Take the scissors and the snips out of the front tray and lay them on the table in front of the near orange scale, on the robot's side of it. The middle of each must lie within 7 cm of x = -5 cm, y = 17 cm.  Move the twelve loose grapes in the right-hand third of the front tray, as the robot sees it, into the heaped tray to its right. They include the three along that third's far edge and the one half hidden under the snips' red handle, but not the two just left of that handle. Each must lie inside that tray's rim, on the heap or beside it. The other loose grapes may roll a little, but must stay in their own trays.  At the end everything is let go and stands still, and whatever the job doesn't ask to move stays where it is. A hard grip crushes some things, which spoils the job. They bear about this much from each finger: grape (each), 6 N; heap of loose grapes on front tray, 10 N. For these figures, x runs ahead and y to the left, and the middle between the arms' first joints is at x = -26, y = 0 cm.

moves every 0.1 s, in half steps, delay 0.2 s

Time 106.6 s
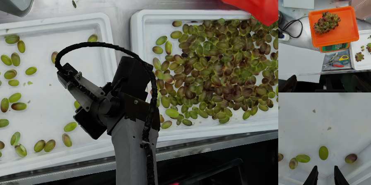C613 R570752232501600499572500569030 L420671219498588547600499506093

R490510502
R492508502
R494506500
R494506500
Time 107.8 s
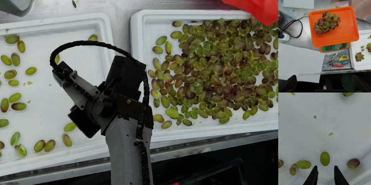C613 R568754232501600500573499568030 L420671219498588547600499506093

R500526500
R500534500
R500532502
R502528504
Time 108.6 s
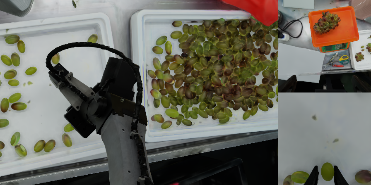C613 R568761232501600499574500568025 L420671219498588547600499506093

R502498502500500500495
R502498502500500500495
R502498502500500500495
hold
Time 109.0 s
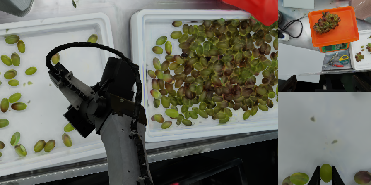C613 R568761232501600500574500568019 L420671219498588547600499506093

hold
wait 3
R502490502
R502482500
R500472498
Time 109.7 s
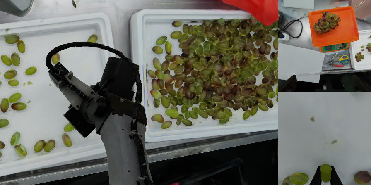C613 R568761232501600500574499568016 L420671219498588547600499506093

R500462498
R502464500
R502468504
R504472506506500498500
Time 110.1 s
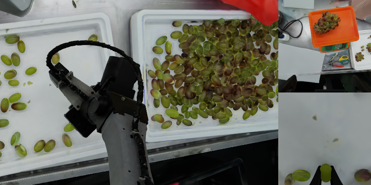C613 R568759231500600497574502568016 L420671219498588547600499506093

R504474506506500498500
R504474506506500498500
R504474506506500498500
R504478508506500498500
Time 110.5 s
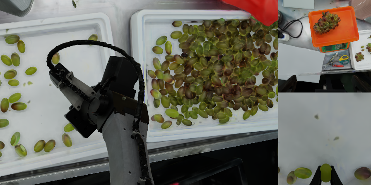C613 R568759231500600497574502568016 L420671219498588547600499506093

R502488504
hold
hold
hold
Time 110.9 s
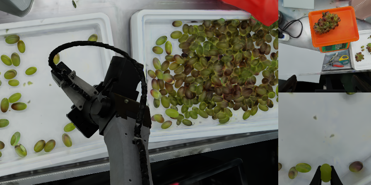C613 R568756232501600500574500568016 L420671219498588547600499506093

R512482501
R524464501500502500500
R548454504502504500500
R570456503502506500500
R580470498498506500500
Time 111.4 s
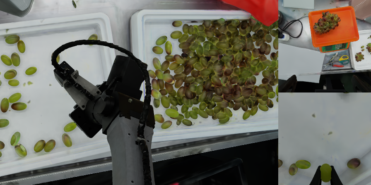C613 R571752233501600500575499566016 L420671219498588547600499506093

R580484494496504502500
R576498492494502504500
R575516489490502506500
R575526487490502506500
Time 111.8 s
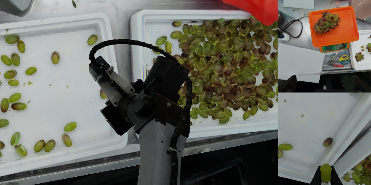C613 R586744235504600505579494561016 L420671219498588547600499506093

R575526489490502506500
R576526492492502506500
R578526494492504506500
R578532492492504506500
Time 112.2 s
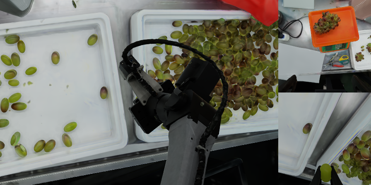C613 R600744235504600503581495558016 L420671219498588547600499506093

R576536492492504508500
R573546489492504508500
R571552489492502508500
R551564488492500508500
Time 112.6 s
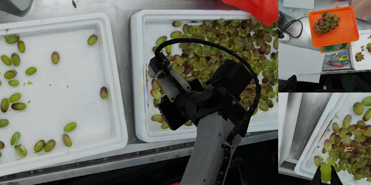C613 R616744236505600503584494554016 L420671219498588547600499506093

R535570490492498508500
R510560490492496508512
R500546494494496508512
R496534496494496506507
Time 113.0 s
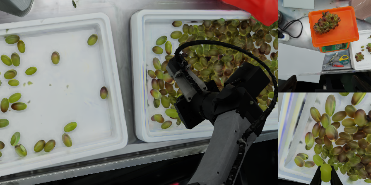C613 R624750235504600502585496552021 L420671219498588547600499506093

R496530496496498506500
R494532496496498506500
R492536494494498506500
R488510493496498506500
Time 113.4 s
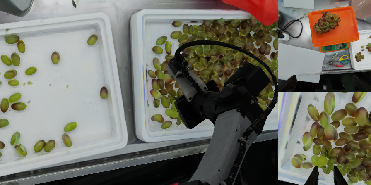C613 R624750235503600502585496552027 L420671219498588547600499506093

R488476493
R474446493498502504500
R462426490500504504500
R441422487502506502500
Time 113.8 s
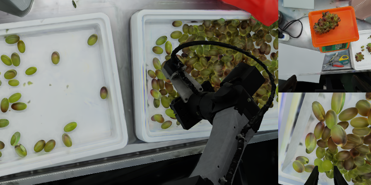C613 R622753233499600498585502553027 L420671219498588547600499506093

R425422486502508500500
R411442482502510502500
R413462484504510502500
R415478482504512502500
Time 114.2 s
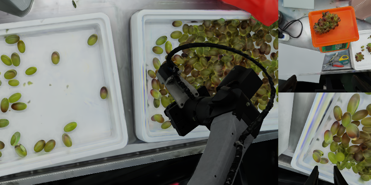C613 R613745230497600496585504552027 L420671219498588547600499506093

R421480486506512500500
R422478492508512498500
R424476494508512498500
R422476492508512498500
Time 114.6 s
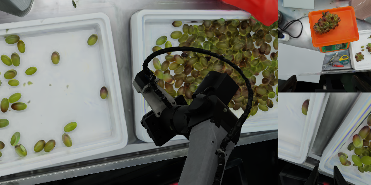C613 R598745224493599492586510549027 L420671219498588547600499506093

R422480492508514498500
R420482488508514500500
R420484490508514500500
R420486488508514500500
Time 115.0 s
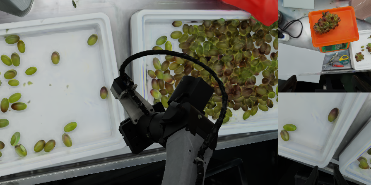C613 R585744221492599491588511547027 L420671219498588547600499506093

R418488488508514500500
R420500488508514502500
R426510491508514502500
R450508498508514500500
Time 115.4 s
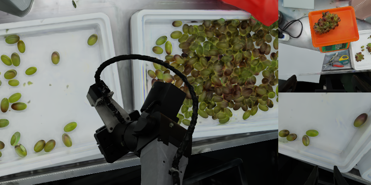C613 R572744217490599491589513544027 L420671219498588547600499506093

R466516502508512500500
R478520509510510498500
R478524507510508498500
R480524507508506498500
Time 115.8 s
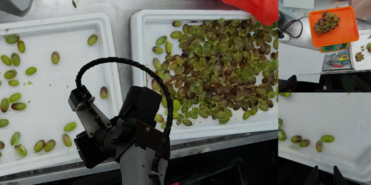C613 R566748215488599490590515541027 L420671219498588547600499506093

R484520507508506498500
R486518507508506500500
R486518503506506500500
R484520501504504500500
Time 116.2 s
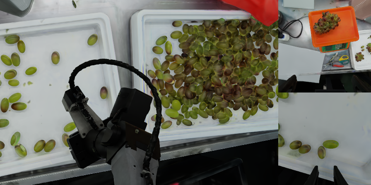C613 R564751215489599492591513540027 L420671219498588547600499506093

R482520501
R482522499
R486516499
R490510502
